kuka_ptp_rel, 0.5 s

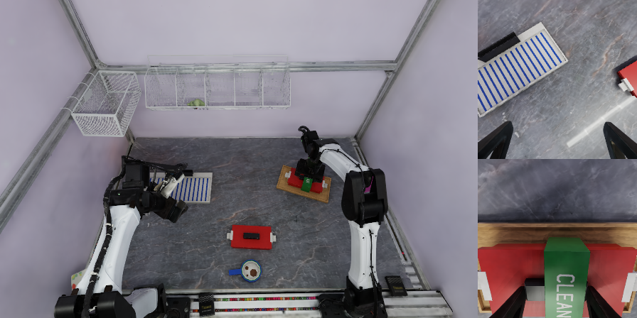R joints 9 129 106 -58 5 28, 470 -247 50, 18 -6 -98, -36 -93 0, 59. L joints 4 68 59 -53 21 34, 286 263 187, 47 -32 -82, -57 -82 -1, 94. Camera -118 63 894, 64 -2 -77, -2 -100 1

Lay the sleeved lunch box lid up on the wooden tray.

R: PTP_REL {A1 -0.04, A2 0.53, A3 0.96, A4 -0.92, A5 -0.03, A6 -0.19}
R: GRIP(73.1)
L: GRIP(95.1)
